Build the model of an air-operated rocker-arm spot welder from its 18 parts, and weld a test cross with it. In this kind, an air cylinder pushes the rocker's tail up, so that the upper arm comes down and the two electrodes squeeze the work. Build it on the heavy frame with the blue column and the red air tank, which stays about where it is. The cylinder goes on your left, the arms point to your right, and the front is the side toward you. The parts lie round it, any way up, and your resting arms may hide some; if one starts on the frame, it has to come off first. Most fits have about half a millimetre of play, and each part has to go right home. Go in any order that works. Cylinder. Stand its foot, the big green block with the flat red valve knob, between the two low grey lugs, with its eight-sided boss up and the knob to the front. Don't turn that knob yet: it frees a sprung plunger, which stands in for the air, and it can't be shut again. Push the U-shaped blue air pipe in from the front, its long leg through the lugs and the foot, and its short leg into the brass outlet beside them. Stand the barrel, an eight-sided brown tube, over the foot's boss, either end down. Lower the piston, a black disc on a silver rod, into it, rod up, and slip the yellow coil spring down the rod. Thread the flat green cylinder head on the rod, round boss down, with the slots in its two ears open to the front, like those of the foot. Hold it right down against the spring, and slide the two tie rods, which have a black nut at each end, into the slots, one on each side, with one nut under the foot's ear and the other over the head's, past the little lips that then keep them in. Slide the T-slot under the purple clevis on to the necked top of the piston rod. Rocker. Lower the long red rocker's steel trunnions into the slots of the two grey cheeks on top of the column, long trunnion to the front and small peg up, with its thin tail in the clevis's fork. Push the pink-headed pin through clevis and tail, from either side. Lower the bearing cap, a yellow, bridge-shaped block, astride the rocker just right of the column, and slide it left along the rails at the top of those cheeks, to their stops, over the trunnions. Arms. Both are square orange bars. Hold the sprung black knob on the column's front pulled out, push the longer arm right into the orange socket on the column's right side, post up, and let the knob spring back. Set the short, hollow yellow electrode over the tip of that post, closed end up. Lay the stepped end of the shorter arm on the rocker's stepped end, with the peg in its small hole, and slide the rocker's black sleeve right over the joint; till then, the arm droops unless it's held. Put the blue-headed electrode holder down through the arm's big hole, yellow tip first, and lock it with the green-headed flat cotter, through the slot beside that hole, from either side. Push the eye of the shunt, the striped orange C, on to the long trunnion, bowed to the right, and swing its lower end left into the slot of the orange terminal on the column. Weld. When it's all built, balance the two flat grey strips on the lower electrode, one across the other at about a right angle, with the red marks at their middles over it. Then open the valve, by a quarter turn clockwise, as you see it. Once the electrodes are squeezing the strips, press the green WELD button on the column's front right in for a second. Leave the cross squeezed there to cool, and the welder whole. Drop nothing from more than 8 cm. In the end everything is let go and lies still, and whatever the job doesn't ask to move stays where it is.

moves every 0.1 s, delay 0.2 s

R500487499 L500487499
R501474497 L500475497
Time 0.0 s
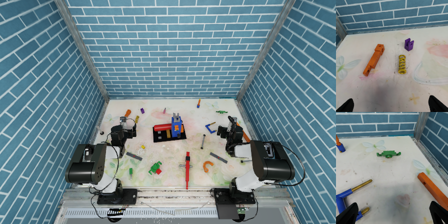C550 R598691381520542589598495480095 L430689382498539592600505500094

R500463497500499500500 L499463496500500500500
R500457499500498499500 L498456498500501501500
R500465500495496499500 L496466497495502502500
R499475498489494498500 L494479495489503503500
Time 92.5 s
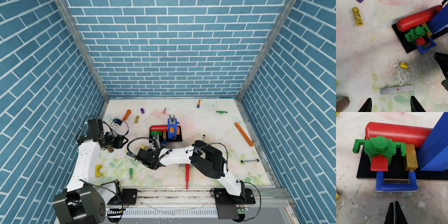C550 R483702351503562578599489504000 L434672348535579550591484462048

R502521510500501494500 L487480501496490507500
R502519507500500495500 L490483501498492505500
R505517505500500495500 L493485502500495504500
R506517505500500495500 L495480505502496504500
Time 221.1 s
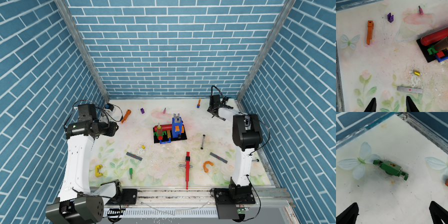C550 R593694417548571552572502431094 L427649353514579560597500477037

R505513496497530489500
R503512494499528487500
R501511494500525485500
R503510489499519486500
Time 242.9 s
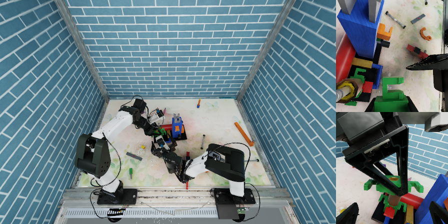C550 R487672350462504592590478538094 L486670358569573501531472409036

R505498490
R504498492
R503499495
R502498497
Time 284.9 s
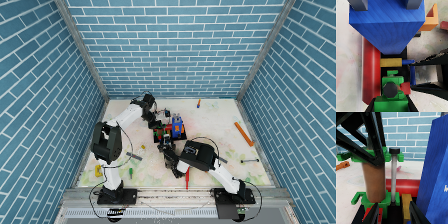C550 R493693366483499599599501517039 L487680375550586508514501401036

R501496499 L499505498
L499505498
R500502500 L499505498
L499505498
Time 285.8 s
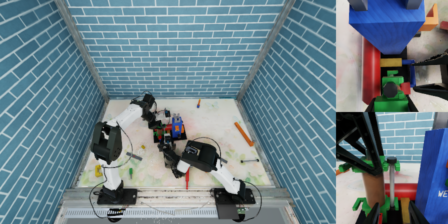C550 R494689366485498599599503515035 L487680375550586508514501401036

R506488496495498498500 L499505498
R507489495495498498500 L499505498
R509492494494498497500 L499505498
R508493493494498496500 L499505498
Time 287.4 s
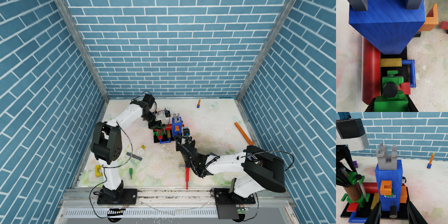C550 R519670357485521597599501515033 L487680375550586508514501401036

R529523527487507497500 L499505498
R527519525487507498500 L499505498
R527517523488507499500 L499505498
R530516521487508500500 L499505498
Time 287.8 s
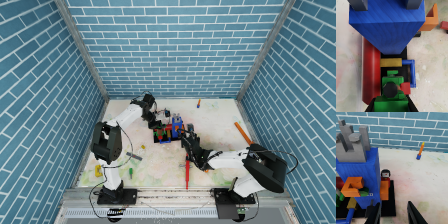C550 R529677364495531595600496507033 L487680375550586508514501401036

R533518519487509500500 L499505498
R532516518487509501500 L499505498
R534516515487509502500 L499505498
R536516513486510503500 L499505498
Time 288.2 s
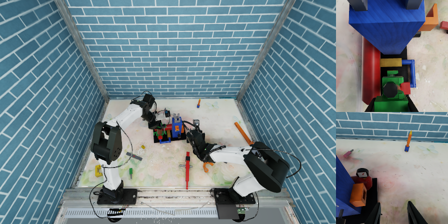C550 R540682371505542591600495496033 L487680375550586508514501401036

R536516511486510503500 L499505498
R537515508486510504500 L499505498
R538515505486511505500 L499505498
R537514503486511505500 L499505498
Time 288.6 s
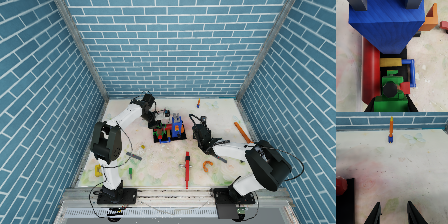C550 R553686375515552584599496485033 L487680375550586508514501401036

R538513501486512505500 L499505498
R539513498486512506500 L499505498
R537513496487512506500 L499505498
R538513492486513507500 L499505498
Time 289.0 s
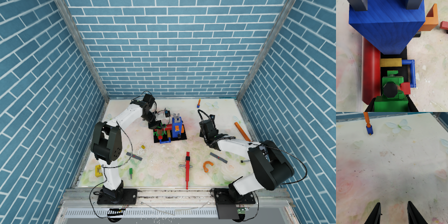C550 R568690376525564573596497471033 L487680375550586508514501401036

R537511490486513508500 L499505498
R532509491488512508500 L499505498
R533509487488513509500 L499505498
R534510483487514510500 L499505498
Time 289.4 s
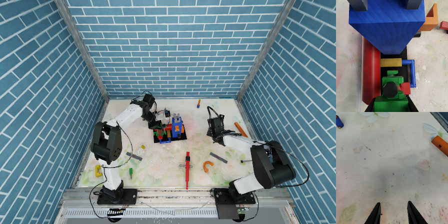C550 R580693375530572563591498459033 L487680375550586508514501401036

R529508485489513509500 L499505498
R529507482489514510500 L499505498
R529507478488515511500 L499505498
R523506481489512509500 L499505498
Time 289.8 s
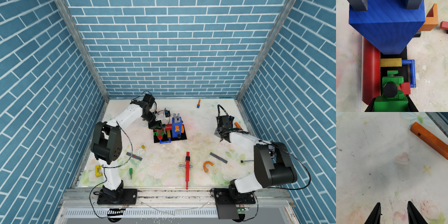C550 R591695371533580551584500446033 L487680375550586508514501401036

R525505477489514510500 L499505498
R525506473488516512500 L499505498
R517504478490512510500 L499505498
R520503475490515511500 L499505498
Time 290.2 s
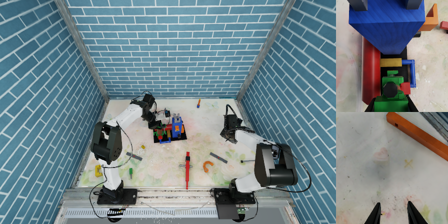C550 R600696365532586539576501435033 L487680375550586508514501401036

R518503471489516513500 L499505498
R520502466489519515500 L499505498
R522501461488521516500 L499505498
R516500459488521517500 L499505498
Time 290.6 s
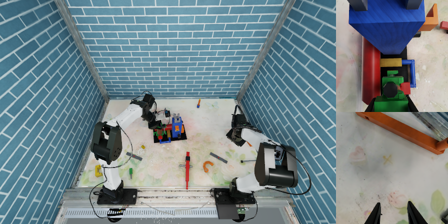C550 R608697358529591528564503423033 L487680375550586508514501401036

R512499459488521517500 L499505498
R508498459489521518500 L499505498
R505497459490521518500 L499505498
R502495460490521518500 L499505498
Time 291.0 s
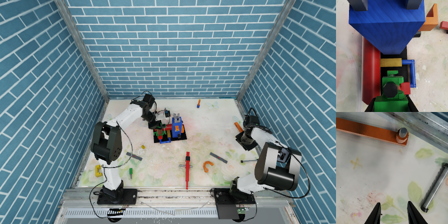C550 R616696348522596515545503411033 L487680375550586508514501401036

R500494462491520518500 L499505498
R496495472493515514500 L499505498
R495495475494513513500 L499505498
R494495477494512513500 L499505498
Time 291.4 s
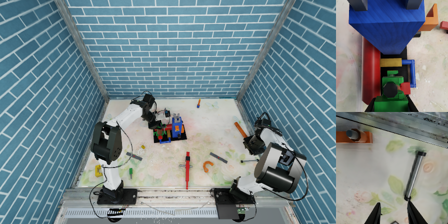C550 R620695338511599506524503403033 L487680375550586508514501401036

R495495482495510511500 L499505498
R499495485497509509500 L499505498
R500496489498508507500 L499505498
R501497491498508506500 L499505498
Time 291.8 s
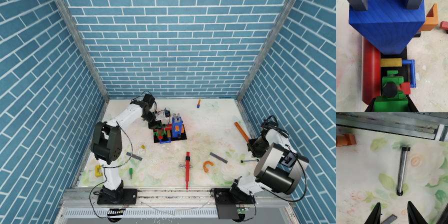C550 R621694334505600504514503401033 L487680375550586508514501401036

R499500492497505505500 L499505498
R496503492497503505500 L499505498
R495507492496502505500 L499505498
R495509491495502505500 L499505498
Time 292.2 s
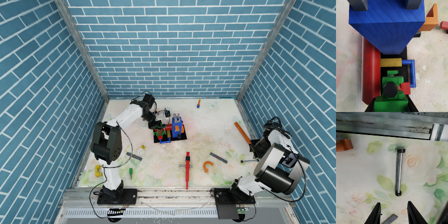C550 R622693333504600504509504400033 L487680375550586508514501401036

R495511490495501505500 L499505498
R495511490495502505500 L499505498
R494510490495501505500 L499505498
R495509490495501505500 L499505498
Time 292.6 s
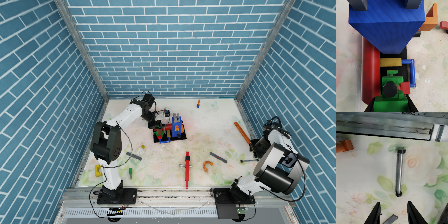C550 R622694333504600505509504400033 L487680375550586508514501401036

R494508490495501505500 L499505498
R494508490495502505500 L499505498
R494508490494502505500 L499505498
R494507490495501505500 L498505498
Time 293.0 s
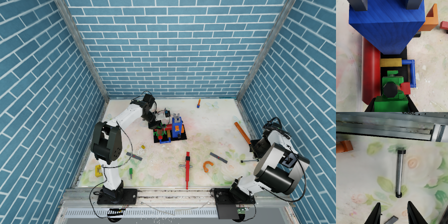C550 R622694333504600505508504400033 L487680375550586508514501401036

R494506492495501504500 L499505498
R496502494497501503500 L499505498
R497501497 L499505498
R498500499 L499505498
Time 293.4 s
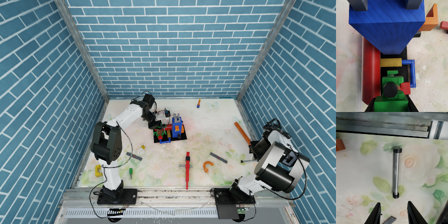C550 R622696331502600501507501400033 L487680375550586508514501401036

L499505498
L499505498
L499505498
L499505498
